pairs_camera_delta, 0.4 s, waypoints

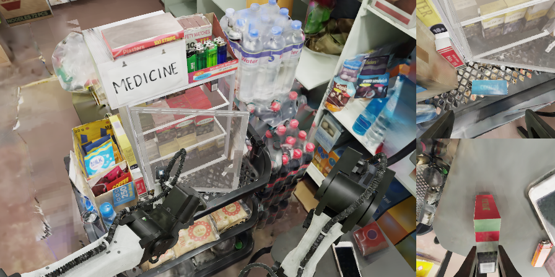R 325 306 965, -4 67 74, 84 42 -34, 23. L -105 168 798, -11 -10 99, 99 -8 10, 80. Camera 855, 1 -64 -77

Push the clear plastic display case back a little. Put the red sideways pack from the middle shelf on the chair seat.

R: position x=-2 y=+1 z=-1 rotation rx=-0.3 ry=-0.9 rz=-0.2 grip=-4 | L: position x=+0 y=+1 z=+0 rotation rx=+0.5 ry=-0.1 rz=+0.0
